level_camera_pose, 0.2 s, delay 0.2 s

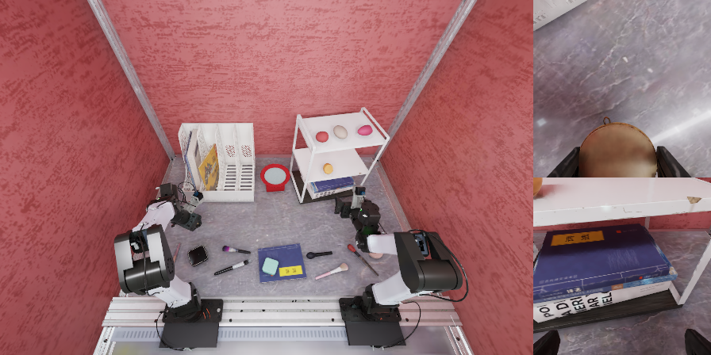R 355 774 513, -2 31 95, 100 1 2, 91. L -306 822 428, 14 94 30, 89 1 -45, 55. Camera 884, 0 78 63, 100 0 0
R589694378498531595600501502091 L423706357514594530589501455055

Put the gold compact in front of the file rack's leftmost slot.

L413715363518592534587501451039
